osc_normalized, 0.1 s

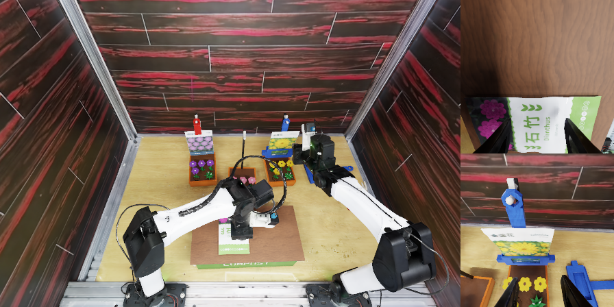R 457 -206 255, 90 9 -43, 10 -100 0, 46. L 175 16 147, 1 -7 -100, -100 -3 -1, 57. Camera -116 53 914, 63 0 -78, 0 -100 0

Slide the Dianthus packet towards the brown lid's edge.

[-0.027, -0.058, -0.063, -0.010, 0.005, 0.001, 0.04, -0.002, 0.000, -0.015, 0.001, 0.005, -0.004, -0.22]
